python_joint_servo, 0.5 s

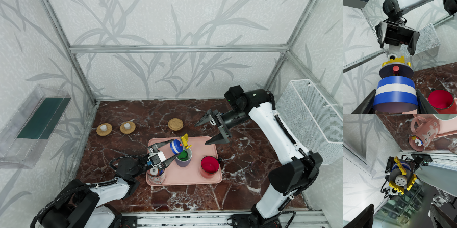R joints 18 100 109 -94 -62 48, 254 -67 326, -23 85 -47, -57 -51 -64, 75. L joints -34 74 16 78 30 18, 227 42 267, 37 -89 27, -76 -46 -45, 54. Camera -116 57 889, 64 -1 -77, -1 -100 0
right.servo_j([0.321, 1.746, 1.907, -1.632, -1.075, 0.844])
right.gripper.move(0.075)
left.servo_j([-0.585, 1.297, 0.284, 1.359, 0.529, 0.315])
left.gripper.move(0.054)

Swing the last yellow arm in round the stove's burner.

right.servo_j([0.399, 1.692, 1.824, -1.411, -1.029, 1.147])
right.gripper.move(0.076)
left.gripper.move(0.013)
